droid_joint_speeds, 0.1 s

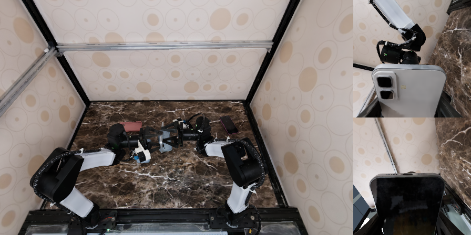R joints 23 102 47 54 -67 105, 313 -5 222, 0 100 0, -27 0 -96, 71. L joints -24 94 39 55 62 74, 280 10 230, 5 -100 0, -28 -2 -96, 71. Camera -133 -62 885, 64 0 -77, -1 -100 0

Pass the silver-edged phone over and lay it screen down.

[-0.01, 0.00, 0.01, -0.01, -0.01, 0.00, 0.37, 0.00, 0.01, -0.01, 0.05, 0.00, -0.03, 0.38]
